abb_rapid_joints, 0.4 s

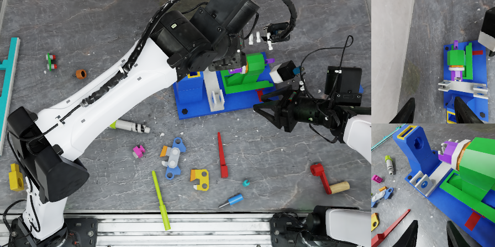R joints -3 82 34 -11 -51 -30, 297 -190 94, 36 76 -54, 75 -58 -31, 38. L joints -50 119 122 -52 -9 41, 375 -102 250, 54 -41 -74, -84 -16 -52, 52. Camera 3 6 815, 32 -1 -95, -1 -100 1
T_ROB_R: MoveAbsJ [-2.8,82.0,34.5,-10.7,-50.9,-30.3], vmax, fine, tool0;
T_ROB_R: g_MoveTo 38.1;
T_ROB_L: MoveAbsJ [-50.4,119.3,121.7,-51.7,-9.0,41.0], vmax, fine, tool0;
T_ROB_L: g_MoveTo 51.9;

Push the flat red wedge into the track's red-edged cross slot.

T_ROB_R: MoveAbsJ [14.6,54.7,24.8,-12.2,-22.8,-3.5], vmax, fine, tool0;
T_ROB_R: g_MoveTo 38.0;
T_ROB_L: MoveAbsJ [-50.5,119.3,121.1,-52.2,-8.7,41.3], vmax, fine, tool0;
T_ROB_L: g_MoveTo 52.0;
